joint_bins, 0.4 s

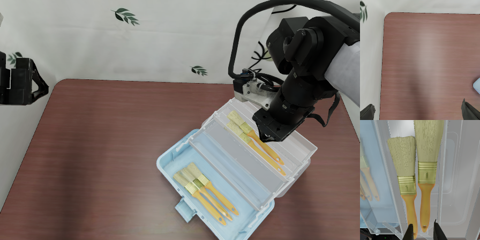R joints 10 96 86 -82 0 -31, 284 -178 153, -2 0 -100, 66 -75 -2, 20. L joints 13 78 98 -84 6 11, 277 281 297, 46 1 -89, 3 -100 0, 92. Camera 74 3 573, 49 2 -87, 4 -100 0

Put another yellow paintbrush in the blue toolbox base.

126 124 119 136 127 126 53 128 128 128 128 128 128 255
